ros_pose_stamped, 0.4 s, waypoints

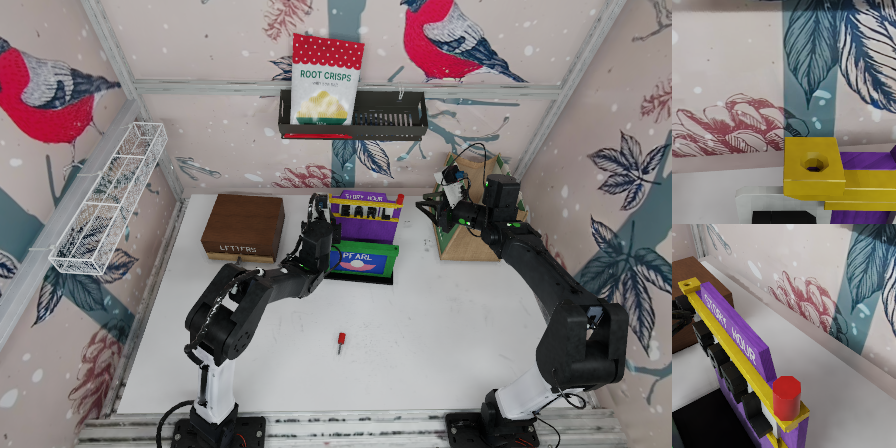R 458 -176 284, 63 71 -31, 75 -66 0, 29. L 503 73 195, 99 -9 -14, -9 -100 0, 23. Camera -128 72 919, 63 -3 -78, -2 -100 2
right_pose: {position: {x: 0.4577, y: -0.1757, z: 0.2840}, orientation: {x: -0.740, y: -0.331, z: -0.533, w: 0.241}}
right_gripper: {position: 0.0293}
left_pose: {position: {x: 0.5028, y: 0.0734, z: 0.1954}, orientation: {x: 0.756, y: -0.032, z: 0.654, w: 0.029}}
left_gripper: {position: 0.0231}

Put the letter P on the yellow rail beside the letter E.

right_pose: {position: {x: 0.4576, y: -0.1755, z: 0.2839}, orientation: {x: -0.740, y: -0.331, z: -0.533, w: 0.241}}
right_gripper: {position: 0.0298}
left_pose: {position: {x: 0.5030, y: 0.0708, z: 0.1962}, orientation: {x: 0.755, y: -0.039, z: 0.653, w: 0.034}}
left_gripper: {position: 0.0000}
